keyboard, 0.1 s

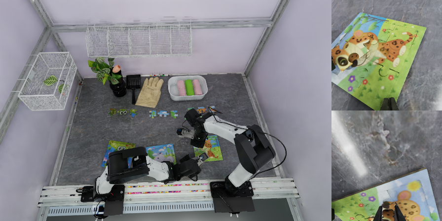R 164 929 378, 0 100 0, 33 0 94, 11. L 167 952 290, 65 58 50, 52 14 -84, 0. Camera 970, 0 85 53, 100 0 0

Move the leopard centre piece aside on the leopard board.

R> a1 f3 s2 q4 x7
